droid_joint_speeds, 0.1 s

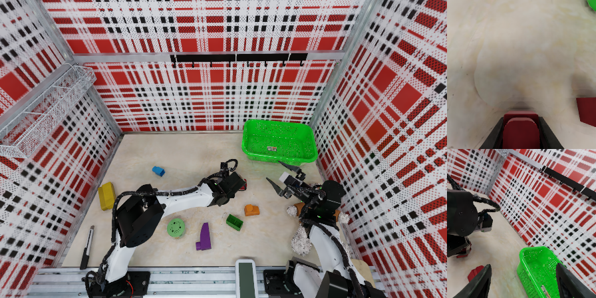R joints -19 61 23 38 -64 -34, 305 -253 243, 71 70 0, 58 -60 55, 68. L joints -55 125 90 -26 -33 -44, 364 -62 43, 67 -2 -75, -5 -100 -2, 31. Camera -52 -69 805, 64 0 -77, -1 -100 -1

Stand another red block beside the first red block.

[0.00, 0.00, 0.00, 0.00, 0.00, 0.00, 0.27, 0.00, -0.01, -0.05, 0.06, 0.01, 0.03, 1.00]
